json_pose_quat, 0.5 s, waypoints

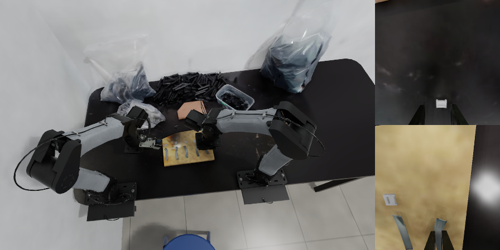R 151 -99 33, 3 3 -100, -1 -100 -3, 9. L 183 199 19, 4 -1 -100, -99 13 -4, 30. Camera -173 3 854, 47 -3 -88, -10 -100 -2
{"right": {"position": [0.151, -0.099, 0.033], "rotation": [0.016, -1.000, 0.004, -0.014], "gripper": 0.009}, "left": {"position": [0.183, 0.199, 0.019], "rotation": [0.010, -0.657, 0.753, -0.016], "gripper": 0.030}}

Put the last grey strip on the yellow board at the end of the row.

{"right": {"position": [0.151, -0.099, 0.032], "rotation": [0.014, -1.000, 0.004, -0.010], "gripper": 0.000}, "left": {"position": [0.181, 0.199, 0.018], "rotation": [0.005, -0.657, 0.753, -0.013]}}
